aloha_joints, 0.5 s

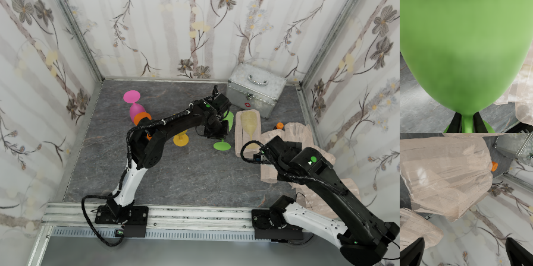R joints 42 46 59 -87 42 -45, 161 -311 236, 57 -39 -72, 78 -1 62, 89. L joints -47 127 108 -50 16 -44, 323 -91 94, 3 -42 -91, -11 -90 41, 14. Camera -190 9 951, 53 0 -85, 2 -100 1
[-0.815, 2.215, 1.890, -0.875, 0.271, -0.765, 0.15, 0.726, 0.809, 1.034, -1.525, 0.739, -0.790, 0.95]

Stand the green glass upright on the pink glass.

[-0.785, 2.043, 1.710, -0.738, 0.251, -0.736, 0.00, 0.726, 0.809, 1.029, -1.522, 0.739, -0.790, 0.96]
